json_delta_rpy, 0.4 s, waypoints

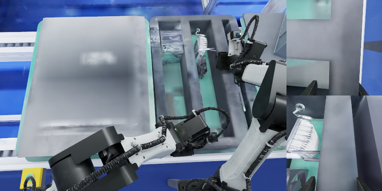R 513 -376 -10, 73 1 -68, 3 -100 1, 55. L 166 -173 -22, 7 -39 -92, -100 -3 -6, 51. Camera 62 0 713, 36 -4 -93, -4 -100 2

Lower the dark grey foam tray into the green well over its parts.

{"right": {"position": {"x": -12.8, "y": 3.3, "z": 26.6}, "rotation": {"roll": 0.8, "pitch": 3.2, "yaw": -1.0}}, "left": {"position": {"x": -8.7, "y": 9.4, "z": 25.6}, "rotation": {"roll": 2.2, "pitch": 2.5, "yaw": -0.5}}}
